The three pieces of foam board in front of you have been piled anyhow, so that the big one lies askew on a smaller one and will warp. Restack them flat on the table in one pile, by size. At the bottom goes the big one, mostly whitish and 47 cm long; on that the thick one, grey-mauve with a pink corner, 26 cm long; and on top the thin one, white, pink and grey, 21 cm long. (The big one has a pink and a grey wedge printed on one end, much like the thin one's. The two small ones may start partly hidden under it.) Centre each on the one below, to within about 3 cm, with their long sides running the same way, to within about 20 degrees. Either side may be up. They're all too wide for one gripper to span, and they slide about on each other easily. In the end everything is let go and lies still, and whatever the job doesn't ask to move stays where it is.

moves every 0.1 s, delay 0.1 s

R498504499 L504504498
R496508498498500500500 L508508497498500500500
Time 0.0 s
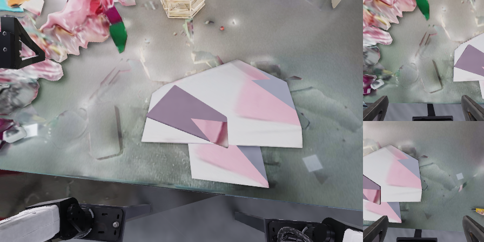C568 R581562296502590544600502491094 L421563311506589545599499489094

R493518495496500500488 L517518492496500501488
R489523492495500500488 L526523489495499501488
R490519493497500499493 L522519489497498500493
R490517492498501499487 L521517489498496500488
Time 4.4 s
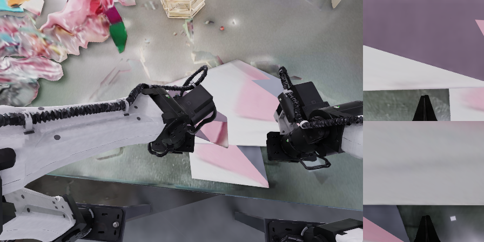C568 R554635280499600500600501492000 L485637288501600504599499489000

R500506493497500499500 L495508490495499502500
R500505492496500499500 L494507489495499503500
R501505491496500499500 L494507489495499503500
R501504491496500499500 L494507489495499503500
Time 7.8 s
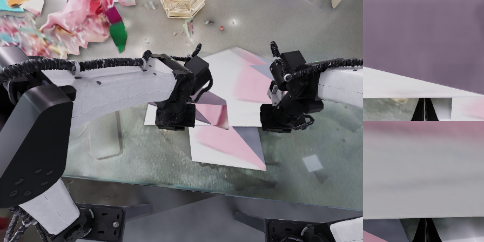C568 R554636298501600494600499491005 L485639303499600494600500491005

R501483511505498508500 L504484516504515491500
R495477511506498511516 L504478518503519488516
R489471511506498514512 L502472520503522485512
R475469517507498514516 L496468531503523484516
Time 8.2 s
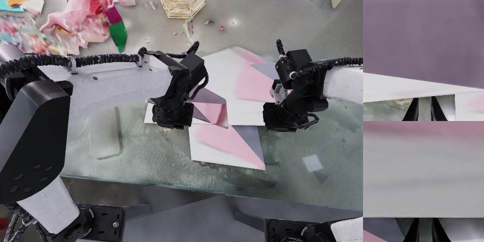C568 R555636299497600494600503491019 L484639304502600491598496479018

R464470521506497514510 L493465543504523484510
R466475520505498512505 L496467542506519486506
R461480518504499512510 L494473541505518487510
R459485516501500511510 L490482535502519489510
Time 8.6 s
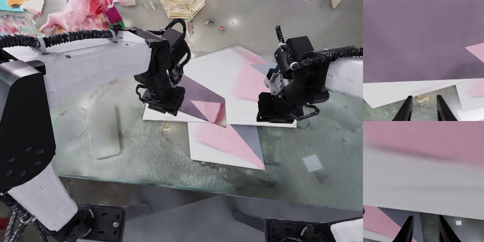C568 R548630304487599501599513494033 L481632314512599491592485464033

R459488517500500510506 L489486535500518490506
R456488519500500510510 L485488539500518490510
R457489518500501510510 L485487537500518490510
R460489517500501510505 L488487533500517491505
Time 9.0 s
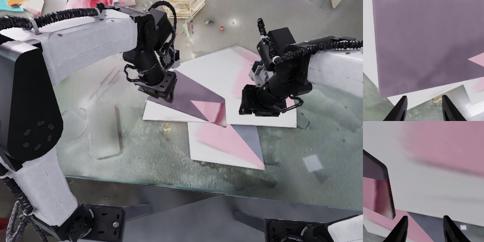C568 R536628309481598502598519496047 L476630325518598488585479453047

R470490513500501509500 L492488523500514492500
R475492512500501508505 L494491517500512493505
R477492512500501507505 L496494515500511493505
R476493514501501507500 L496495517500510493500
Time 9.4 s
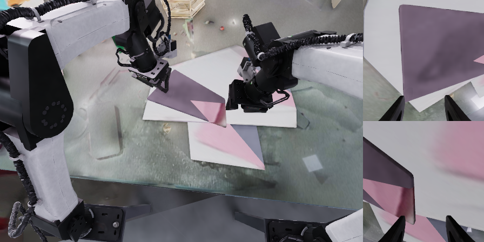C568 R529627312476597502597524495053 L473628332521597484579474444052

R477493512501500507500 L496496517501508494500
R483494510501500506500 L498498512501506495500
R487496510502500506500 L501500508501504495500
R489497509502500505500 L503502507502503496500
